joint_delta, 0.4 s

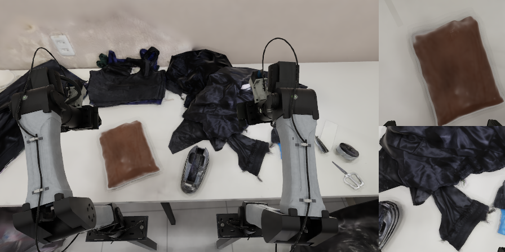R joints -5 73 90 -77 -6 -12, 279 -235 303, 51 7 -86, 15 -99 0, 92. L joints 17 78 92 -82 8 12, 274 291 283, 41 -2 -91, 5 -100 5, 73. Camera -120 -30 865, 54 0 -84, -2 -100 -1

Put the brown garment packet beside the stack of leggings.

R703496319725449493500 L613566355566598538467
